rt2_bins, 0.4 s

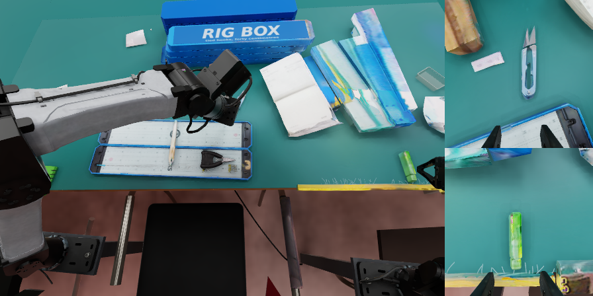R 242 -471 71, 41 2 -91, 6 -100 1, 45. L 384 19 65, 47 -15 -87, -32 -95 0, 39. Camera 57 -23 568, 39 7 -92, 8 -100 -5

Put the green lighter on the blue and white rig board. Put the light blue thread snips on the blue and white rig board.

0 128 128 128 128 128 128 133 133 124 123 126 122 124 147
